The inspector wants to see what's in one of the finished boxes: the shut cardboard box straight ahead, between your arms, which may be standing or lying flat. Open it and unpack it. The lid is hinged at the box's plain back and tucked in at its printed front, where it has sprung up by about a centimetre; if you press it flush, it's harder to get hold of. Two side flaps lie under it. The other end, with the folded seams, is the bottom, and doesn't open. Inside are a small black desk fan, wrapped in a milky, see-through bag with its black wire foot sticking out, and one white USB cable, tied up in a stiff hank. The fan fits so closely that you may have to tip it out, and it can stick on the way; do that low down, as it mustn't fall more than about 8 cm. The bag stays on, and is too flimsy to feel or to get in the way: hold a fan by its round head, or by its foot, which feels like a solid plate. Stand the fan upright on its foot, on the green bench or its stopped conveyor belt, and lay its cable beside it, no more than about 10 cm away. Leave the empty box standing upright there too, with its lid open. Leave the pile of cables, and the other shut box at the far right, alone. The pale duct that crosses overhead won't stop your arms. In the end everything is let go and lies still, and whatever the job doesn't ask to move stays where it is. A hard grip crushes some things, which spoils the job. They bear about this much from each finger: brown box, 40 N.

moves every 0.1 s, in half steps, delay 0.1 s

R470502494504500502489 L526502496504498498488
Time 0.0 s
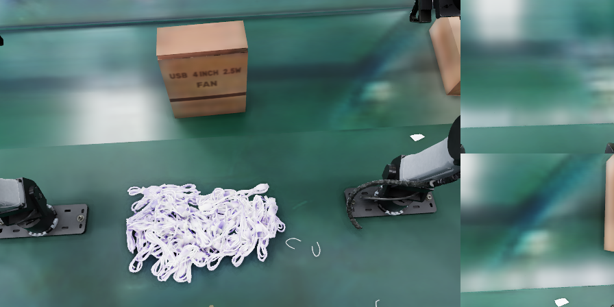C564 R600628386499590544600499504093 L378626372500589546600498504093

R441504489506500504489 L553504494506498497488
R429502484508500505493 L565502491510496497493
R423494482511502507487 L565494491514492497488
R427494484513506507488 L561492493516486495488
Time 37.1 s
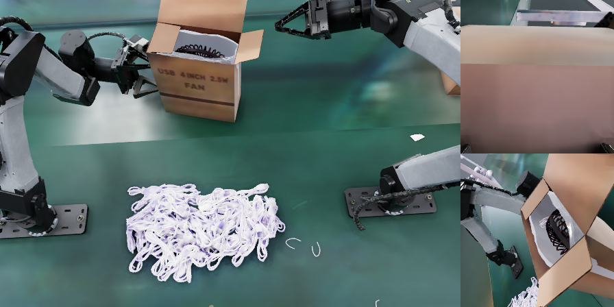C564 R520623380407534510533572561000 L456671387599500485500400502085

R459524491530492458500 L501502514
R442542497529494460500 L501502508
R456542500523496468500 L500500504
R453536510526498472500
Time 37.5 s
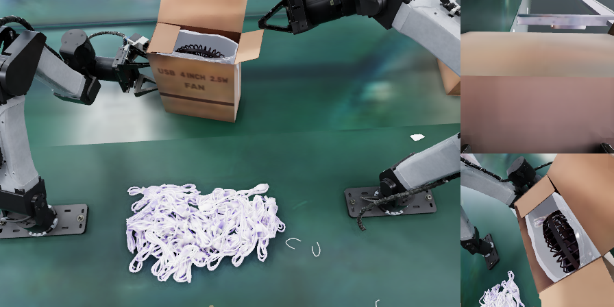C564 R512625378412547510538558572000 L457672388599500486500400502085

R449526516532498473500
R455518514530498478500
R443520511532496477500
R442520517534498477500
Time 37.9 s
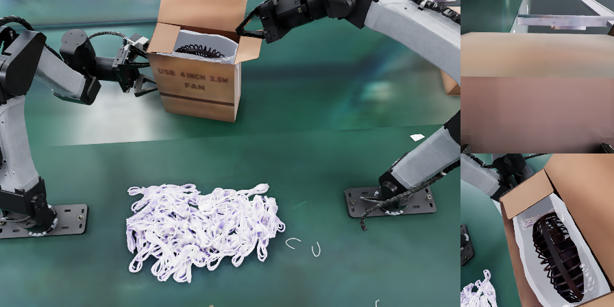C564 R502630380418556513542543580000 L457672388599500487500400502085

R448514518532498481500
R445516515532496479500
R450514518532498481500
R448510518532496481500
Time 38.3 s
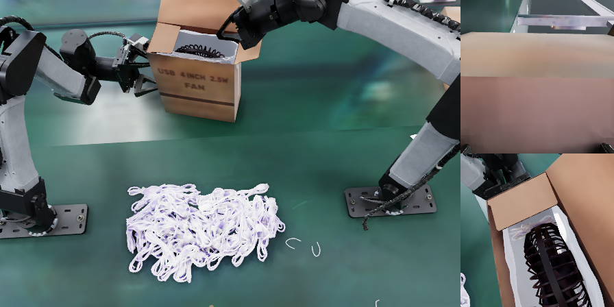C564 R492633382424562519543527586000 L457672388599500487500400502085

R469510509523498486500
R477506510519498488500
R481504508517498487500
R475502506517498489500
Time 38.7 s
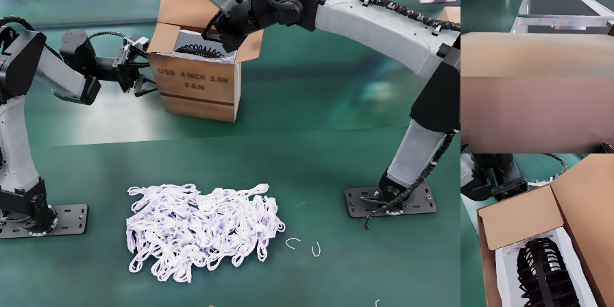C564 R485635384427564525543515589000 L457672388599500487500400502085

R478508500513498487500
R486512499511498489500
R488508501511498489500
R490506501509498491500
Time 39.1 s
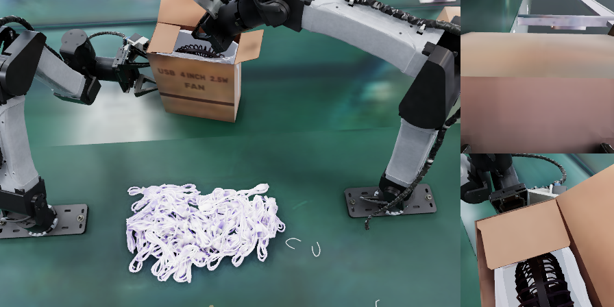C564 R481636384429565527542508590000 L457672388599500487500400502085

R488504501509498491500
R490506499509498491500
R496506496505498492500
R502506494503498492500
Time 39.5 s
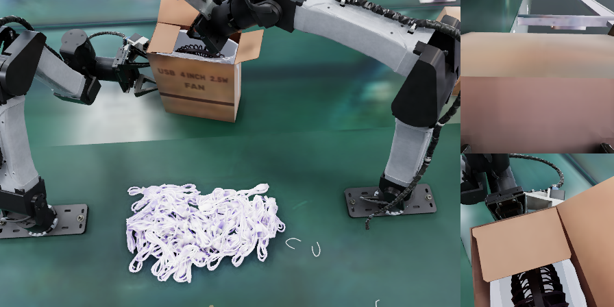C564 R478637385430565530542503591000 L457672388599500487500400502085

R504502494502498494500
R504502494
R504502494
R502502494
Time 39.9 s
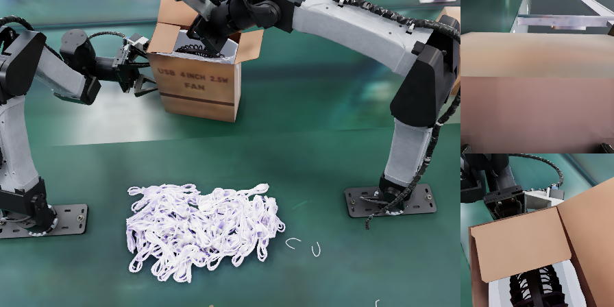C564 R478637385431566530542502591000 L457672388599500487500400502085

R502502494
R502500496
hold
hold
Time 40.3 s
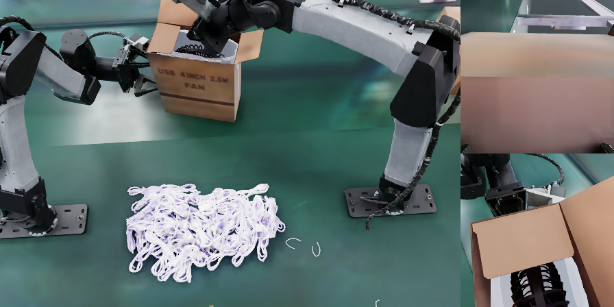C564 R478637385432567530541501591000 L457672388599500487500400502085

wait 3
R494510501
R488522501
R484534501
R478544502
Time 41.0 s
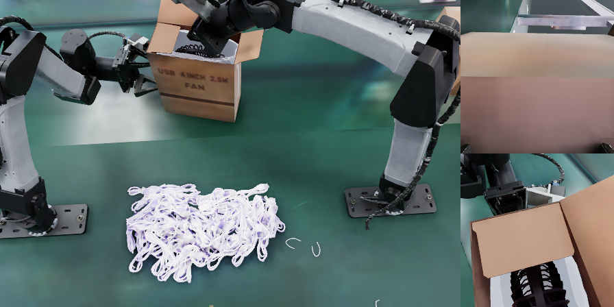C564 R478638385432567530541500591000 L457672388599500487500400502085

R478554502
R478556504
R475542506
R473526506
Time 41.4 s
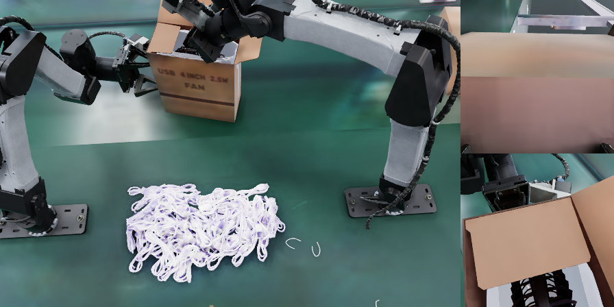C564 R475644385433568530540500592000 L457672388599500487500400502085

R471514508
R469504507
R469488509500504506500
R473482506500504506500
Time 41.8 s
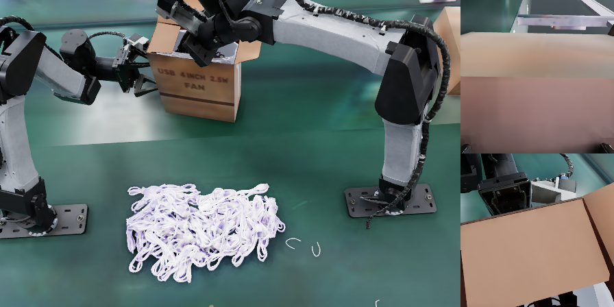C564 R471646386433568530540499592000 L457672388599500487500400502085

R478482504
R476478504
R469472506500502506500
R467468505500500506500
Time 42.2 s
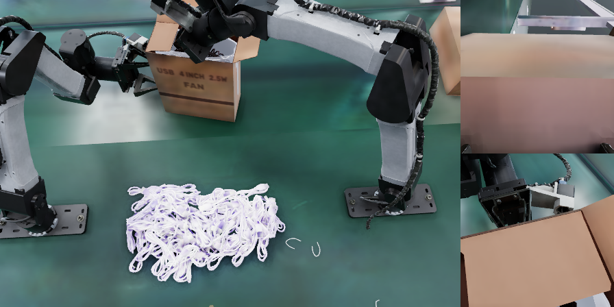C564 R470644386434569530541499591000 L456672389599500487500400502085

R465466505500500506500
R468472501 L504500498
R472476498496502504500
R474474500496502504500
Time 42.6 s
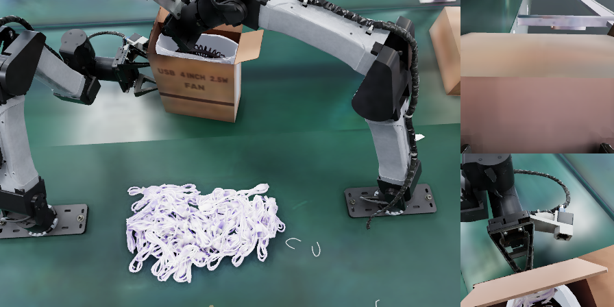C564 R464636388431565532540498591000 L457672388599500487500400502085

R466486501496502504500
R462496503498502506500
R462510503
R476520500
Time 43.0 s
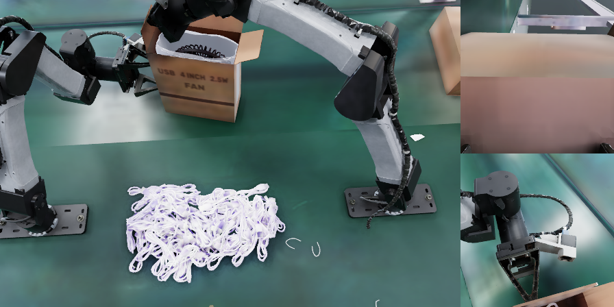C564 R458631388428562532540499592000 L457672388599500487500400502085

R478520504496502502500
R484522503
R482520504
R477520506
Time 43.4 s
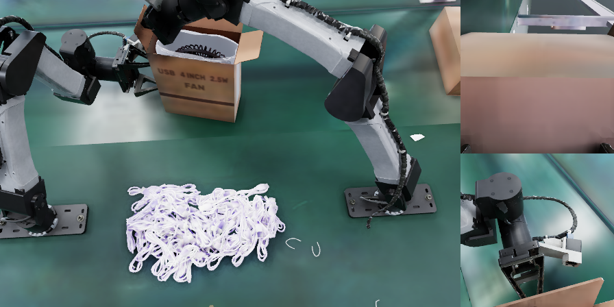C564 R455633389428562532540499592000 L457672388599500487500400502085

R478520504498502502500
R480518504
R482518503498504504500
R484514505
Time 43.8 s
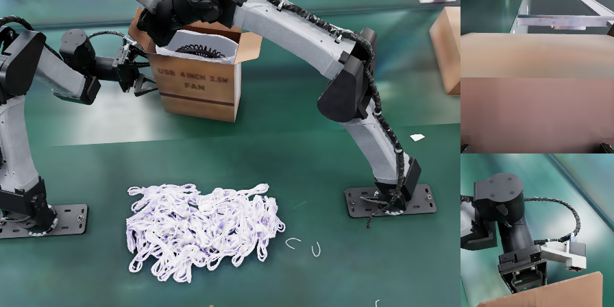C564 R452635389428561532540500592000 L457672388599500487500400501085

R488512503
R492512503
R492514503
R494514503
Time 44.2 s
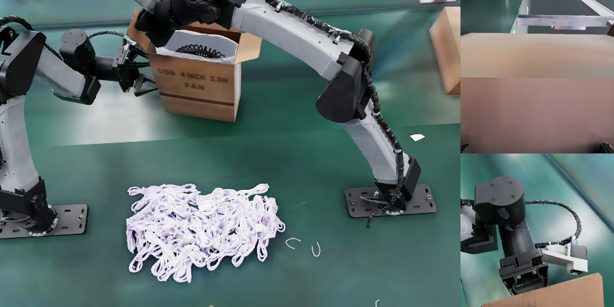C564 R452634389427560532540500592000 L457672388599500487500400501085

R494514503
R494514503
R496508502
R496506502
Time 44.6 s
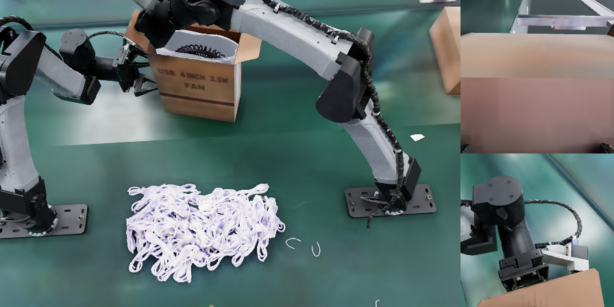C564 R451635389427560532541501591000 L457672388599500487500400501085

R498506500
hold
hold
R500504500
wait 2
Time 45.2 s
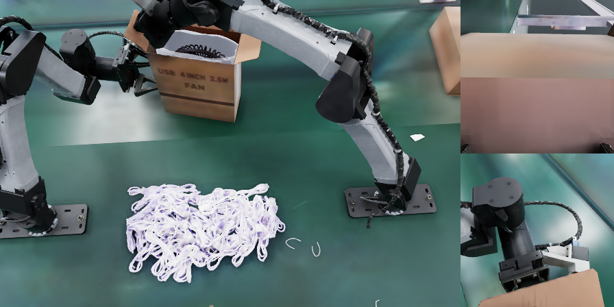C564 R451636389427560532541501591000 L457672388599500487500400502085

hold
hold
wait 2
R531470494
R561440489
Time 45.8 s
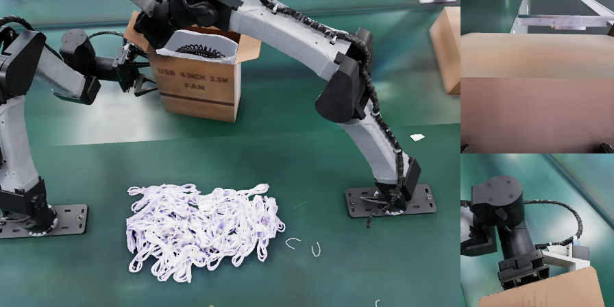C564 R451636389427560532541501591000 L457672388599500487500400502085

R590436485494500505514
R606416479489502513506
R604408484488504523500
R591408489487504531500
